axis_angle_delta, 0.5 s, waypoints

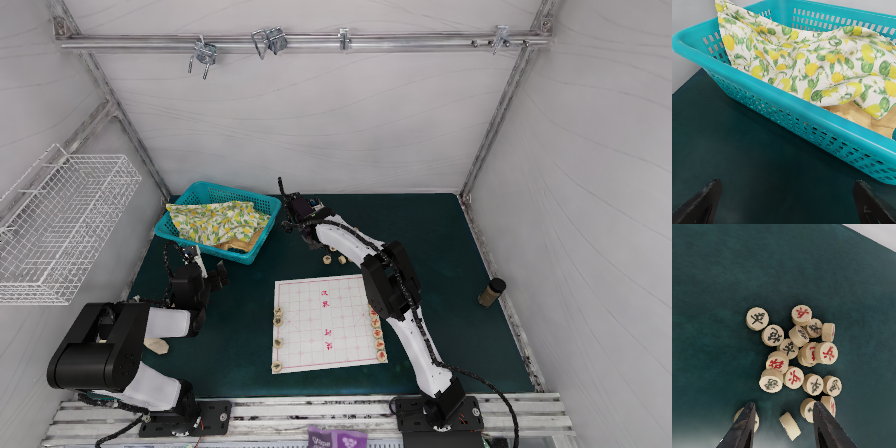R 480 -44 89, 55 -24 -80, 9 -94 34, 40. L 376 330 79, 88 21 -42, 24 -97 1, 93. Camera -127 -52 872, 64 -1 -77, -2 -100 0

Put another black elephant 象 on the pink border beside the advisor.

right position: 0.6 -0.6 -6.3; rotation: -0.40 0.90 0.15 4.7; gripper: 4.1
left position: 0.0 0.0 0.0
